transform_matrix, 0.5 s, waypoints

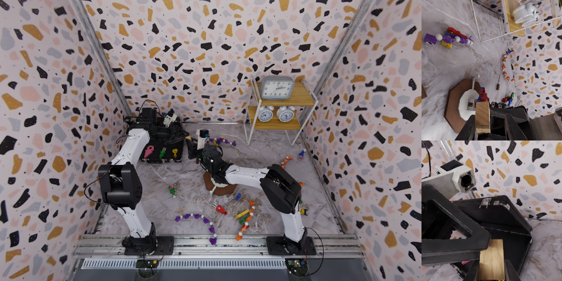R 406 147 227, 81 59 -5, 53 -76 -36, 21. L 422 169 246, 29 -85 -44, -20 -50 84, 30. Camera -129 62 879, 64 -2 -77, 0 -100 2
right matrix: 0.247 0.534 0.809 0.406 -0.268 -0.765 0.586 0.147 0.931 -0.362 -0.046 0.227; gripper: 0.021
left matrix: 0.936 -0.205 0.287 0.422 0.150 -0.505 -0.850 0.169 0.319 0.839 -0.442 0.246; gripper: 0.030

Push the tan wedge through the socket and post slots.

right matrix: 0.247 0.534 0.809 0.406 -0.268 -0.764 0.586 0.147 0.931 -0.362 -0.046 0.227; gripper: 0.000
left matrix: 0.932 -0.196 0.304 0.426 0.163 -0.522 -0.837 0.170 0.323 0.830 -0.455 0.240
